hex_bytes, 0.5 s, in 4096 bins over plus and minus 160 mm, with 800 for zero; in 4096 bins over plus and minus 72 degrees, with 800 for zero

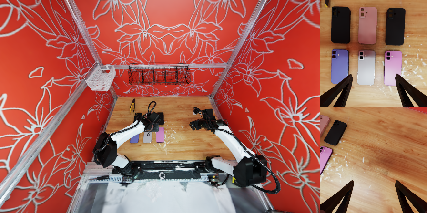R 281 722 434, -20 82 53, 93 0 36, 93. L -89 756 410, -3 91 41, 100 1 5, 92. Camera 867, -1 76 65, 100 1 0

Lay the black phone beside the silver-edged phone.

8008008008008008000007F481980A8027FF804003
